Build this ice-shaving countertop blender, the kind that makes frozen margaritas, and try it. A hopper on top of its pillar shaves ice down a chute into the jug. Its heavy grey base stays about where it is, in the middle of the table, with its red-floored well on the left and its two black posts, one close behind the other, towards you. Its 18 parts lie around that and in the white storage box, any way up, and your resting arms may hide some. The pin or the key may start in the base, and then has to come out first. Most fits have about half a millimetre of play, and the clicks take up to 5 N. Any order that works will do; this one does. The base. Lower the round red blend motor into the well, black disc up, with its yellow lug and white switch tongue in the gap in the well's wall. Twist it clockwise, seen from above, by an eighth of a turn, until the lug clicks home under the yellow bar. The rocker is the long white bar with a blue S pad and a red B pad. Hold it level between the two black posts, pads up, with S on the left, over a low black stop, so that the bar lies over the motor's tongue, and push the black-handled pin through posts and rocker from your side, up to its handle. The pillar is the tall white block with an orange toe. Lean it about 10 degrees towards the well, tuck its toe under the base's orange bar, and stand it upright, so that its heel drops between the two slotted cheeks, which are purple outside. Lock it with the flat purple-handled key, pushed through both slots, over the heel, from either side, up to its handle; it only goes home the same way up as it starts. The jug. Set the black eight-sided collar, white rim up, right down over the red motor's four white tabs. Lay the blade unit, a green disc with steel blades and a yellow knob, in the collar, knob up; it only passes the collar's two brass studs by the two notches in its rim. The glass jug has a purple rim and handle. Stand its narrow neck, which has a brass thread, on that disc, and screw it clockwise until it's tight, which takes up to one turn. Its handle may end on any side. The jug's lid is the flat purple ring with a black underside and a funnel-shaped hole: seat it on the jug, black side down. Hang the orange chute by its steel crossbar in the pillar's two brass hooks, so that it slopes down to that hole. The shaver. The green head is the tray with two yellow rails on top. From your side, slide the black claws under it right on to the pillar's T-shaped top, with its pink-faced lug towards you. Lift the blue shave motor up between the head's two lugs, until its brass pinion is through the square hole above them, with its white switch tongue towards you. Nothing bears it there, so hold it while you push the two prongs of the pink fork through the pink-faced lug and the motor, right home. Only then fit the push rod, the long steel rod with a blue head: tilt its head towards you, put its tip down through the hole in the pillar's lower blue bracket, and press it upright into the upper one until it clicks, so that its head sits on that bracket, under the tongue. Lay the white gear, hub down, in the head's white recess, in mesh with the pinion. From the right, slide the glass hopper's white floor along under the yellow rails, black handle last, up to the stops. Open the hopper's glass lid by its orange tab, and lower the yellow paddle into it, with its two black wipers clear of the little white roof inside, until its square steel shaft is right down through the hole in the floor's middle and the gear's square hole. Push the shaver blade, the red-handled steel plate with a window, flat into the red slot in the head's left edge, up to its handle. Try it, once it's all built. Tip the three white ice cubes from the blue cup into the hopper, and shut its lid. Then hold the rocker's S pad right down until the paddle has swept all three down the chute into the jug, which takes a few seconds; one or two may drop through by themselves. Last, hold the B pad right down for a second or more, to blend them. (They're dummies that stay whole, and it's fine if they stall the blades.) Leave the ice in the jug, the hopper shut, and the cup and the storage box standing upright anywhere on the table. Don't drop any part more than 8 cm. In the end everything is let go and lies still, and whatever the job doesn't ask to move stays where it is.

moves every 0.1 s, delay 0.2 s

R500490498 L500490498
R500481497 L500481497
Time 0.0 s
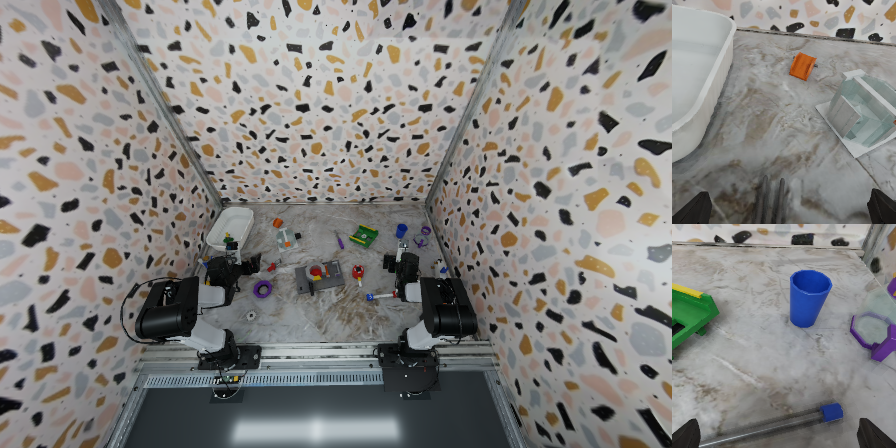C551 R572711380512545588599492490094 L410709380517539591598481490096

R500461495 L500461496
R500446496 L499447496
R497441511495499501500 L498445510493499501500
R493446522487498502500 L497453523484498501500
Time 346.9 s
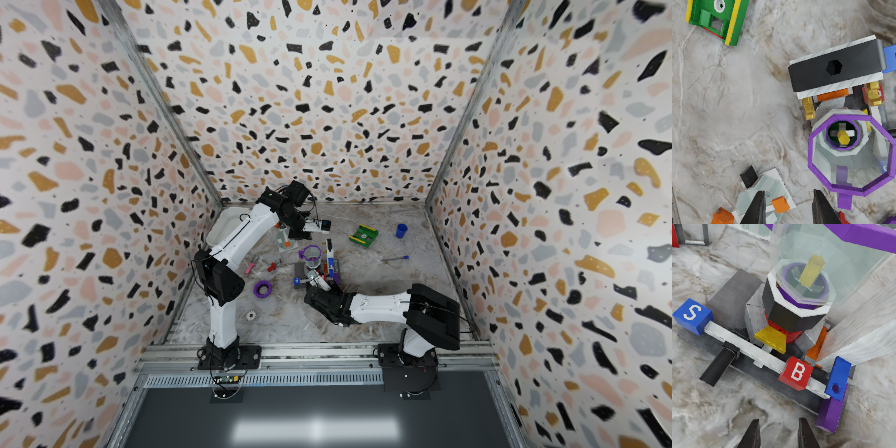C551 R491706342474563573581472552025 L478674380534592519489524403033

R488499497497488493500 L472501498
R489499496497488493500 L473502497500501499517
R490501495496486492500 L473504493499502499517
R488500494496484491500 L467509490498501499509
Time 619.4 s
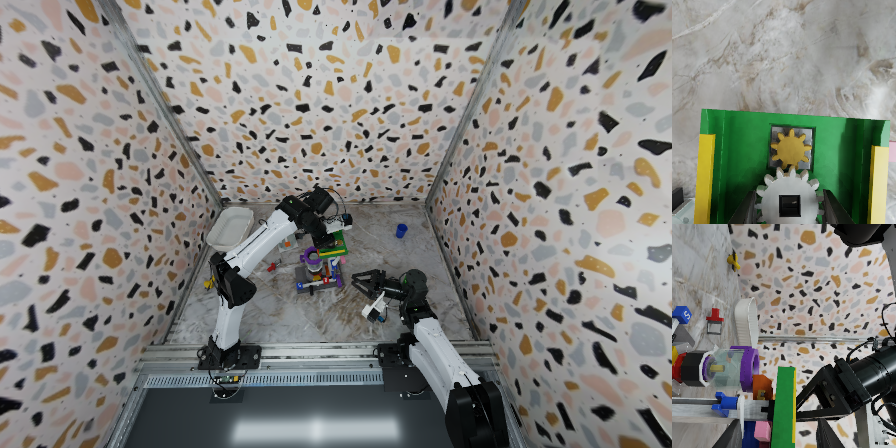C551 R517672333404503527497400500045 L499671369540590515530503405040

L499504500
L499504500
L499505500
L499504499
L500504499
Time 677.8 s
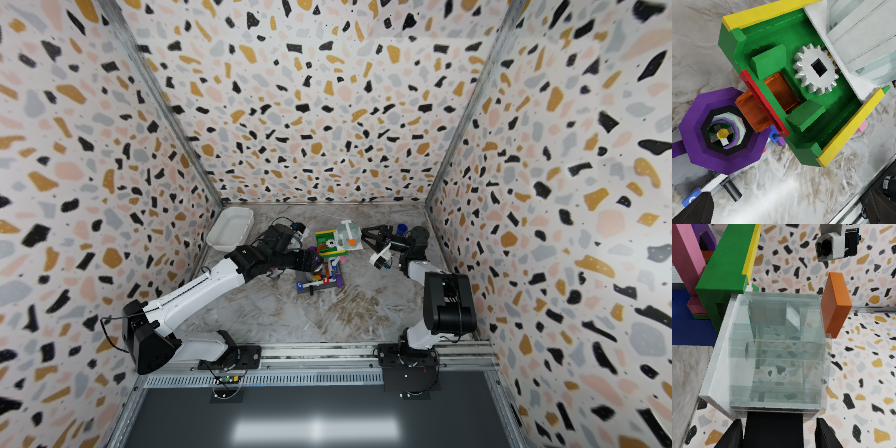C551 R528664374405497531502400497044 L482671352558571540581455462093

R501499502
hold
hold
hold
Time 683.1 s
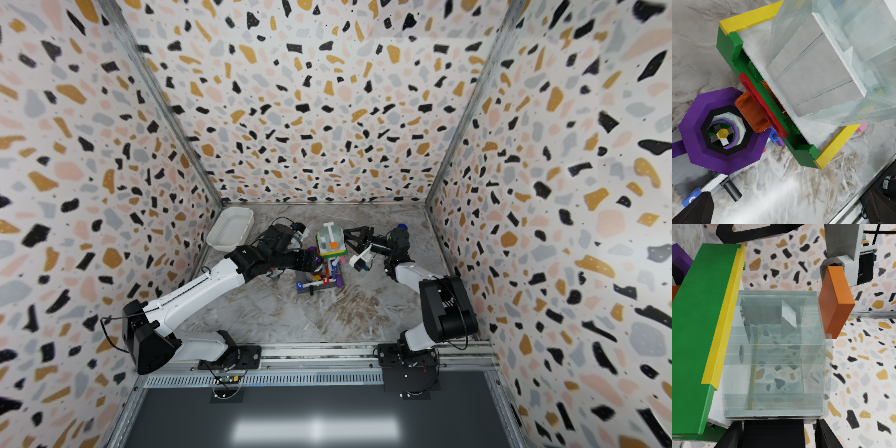C551 R511663372405497532503400497044 L482671352558571540581455462093

R499504497
R499504497
R498504497
R498504498
R499504498
R499504497
R499504497
R499504498
R499503498
R499503498
R499503498
R499504498
R499504498
R499504498
R499503498
R506503496 L494493496
R514502494 L488486492
R521501492499499500500 L475487498503499504491
R524500492 L466489505505499508491
R523497493 L460500516506499513484
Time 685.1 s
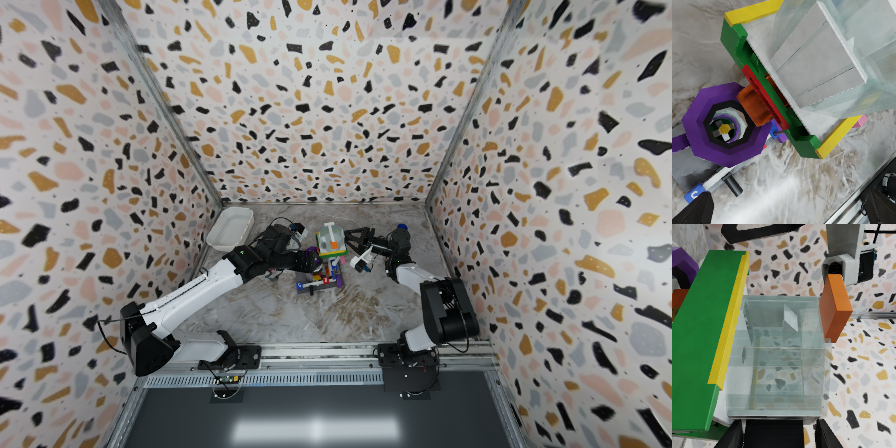C551 R513663370405497532502400498044 L480670350558571540581455462092

R522495493502499501500 L459510521506499517488
R520494493 L462515522506500518493
R517493488502498500478 L461517522506501519488
R513491483502496500478 L460520522505501520489
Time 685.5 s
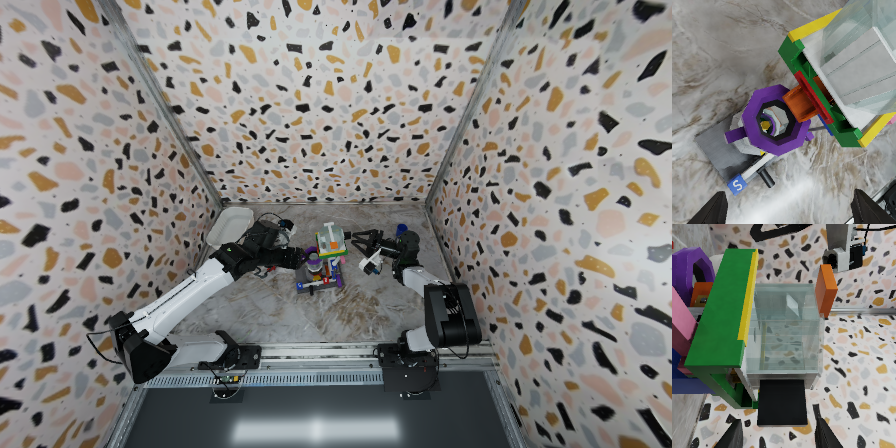C551 R520664369405497533502400499044 L469669354550574545586464463076

R511490479501496500488 L459523521504502521494
R504494473499494499477 L457525518502502522488
R499498469497493498477 L455527516500502522488
R495499466496492498493 L455528513499502522494
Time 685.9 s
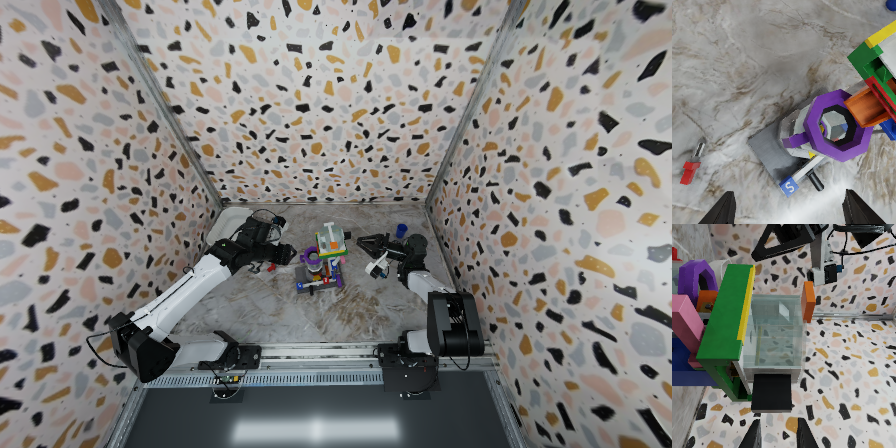C551 R523662364405497530502400496015 L458672361538578550590481462063

R489502474497494498500 L454528510497503522489
R482504482496495498500 L453528508496504522489
R479506488496496499500 L453527507495504522493
R482505497497499499500 L452527504494504522488
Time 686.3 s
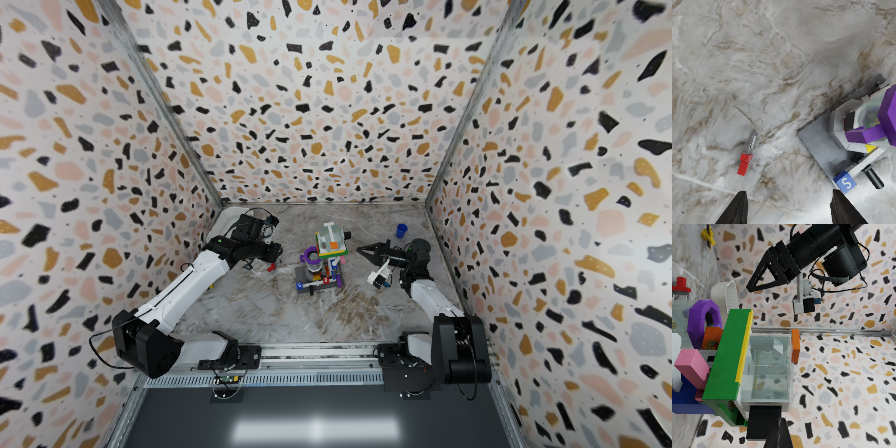C551 R521660353403499523501400497000 L445677366524582551592497462049

R484502505 L452527501493505522488
R486500509500503500500 L452526499492505521494
R492499511501504500500 L452526496490505520500
R497497511501504500500 L452526493489506520500
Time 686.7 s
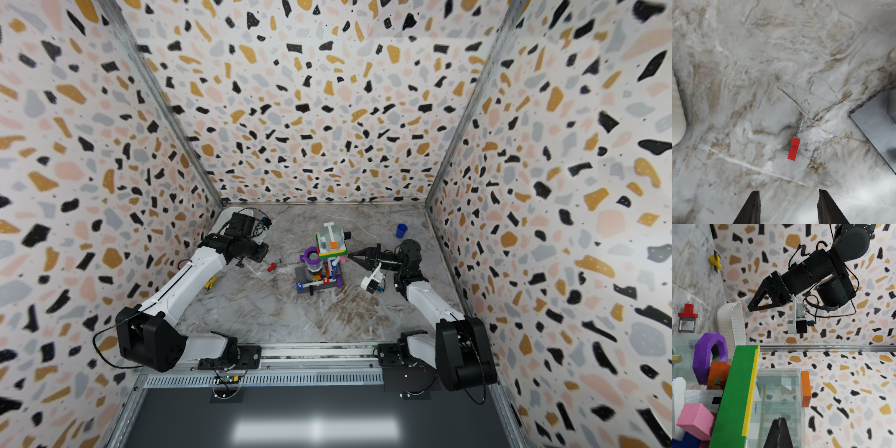C551 R514662350401501517500400501000 L431682369509586549591513460036

R501495510502504500500 L453525491488506519500
R501494508502503500500 L453525488487506518500
R501494508502502501500 L453524486486507518500
R501493507503502501500 L455524485485507517500
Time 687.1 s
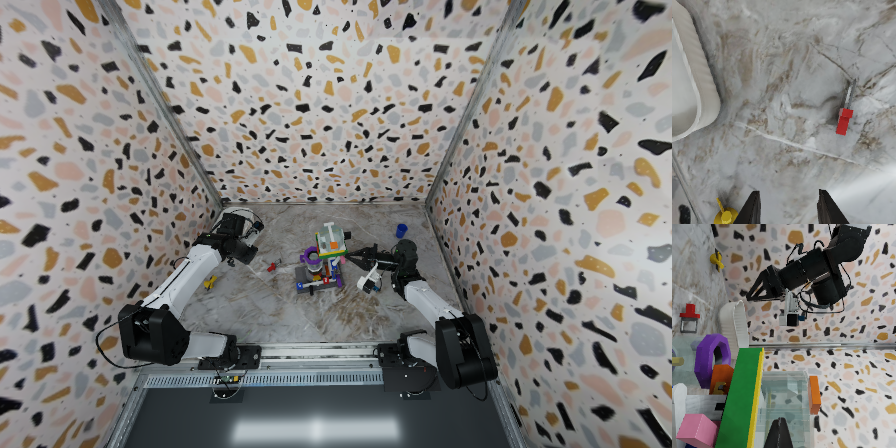C551 R512663351402501518499400503000 L417687368495590544587526457036

R501493507503502501500 L455523481483507516500
R501493507502502501500 L455523479482507515500
R501493507502502501500 L457522478482507514500
R501493506 L459522474481508513500
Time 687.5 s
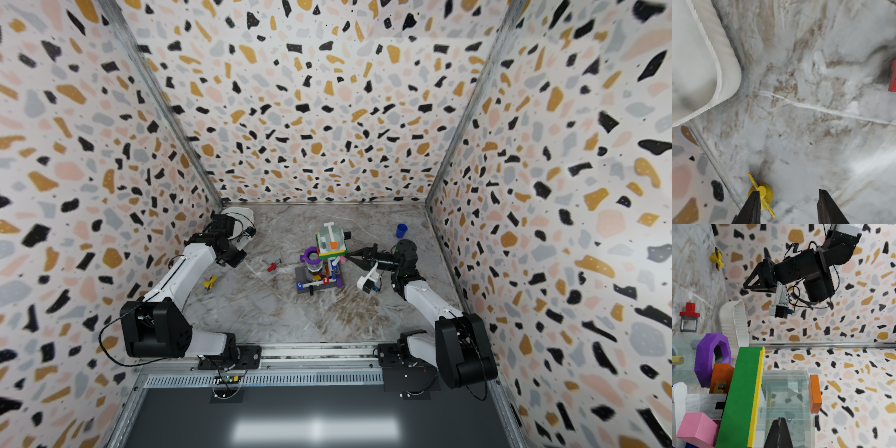C551 R512663351402501518499400502000 L404691366483592536580533451036

R501493506 L459521472480508512500
R501493506 L462520471480508511500
R501493506 L468523476482507509500
R501493506 L476525480484507506500
